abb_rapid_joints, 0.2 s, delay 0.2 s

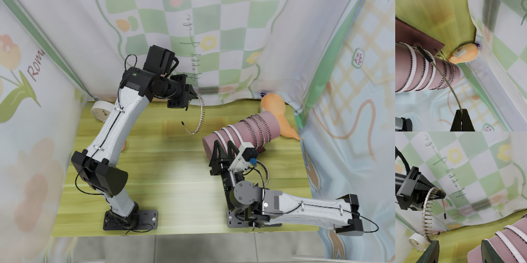R joints 82 23 22 6 73 24, 180 -109 296, 99 15 3, 14 -87 -48, 47. L joints -25 100 112 -66 28 -108, 347 -24 312, 25 -64 -72, 90 -13 42, 3. Camera -111 -38 954, 46 1 -89, -2 -100 -2
T_ROB_R: MoveAbsJ [81.6,23.2,21.8,6.1,73.2,23.9], vmax, fine, tool0;
T_ROB_R: g_MoveTo 47.0;
T_ROB_L: MoveAbsJ [-25.3,100.4,111.6,-66.3,28.4,-108.1], vmax, fine, tool0;
T_ROB_L: g_MoveTo 2.8;

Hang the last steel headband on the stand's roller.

T_ROB_R: MoveAbsJ [74.1,44.2,39.7,-5.2,66.5,34.0], vmax, fine, tool0;
T_ROB_R: g_MoveTo 48.0;
T_ROB_L: g_MoveTo 0.0;
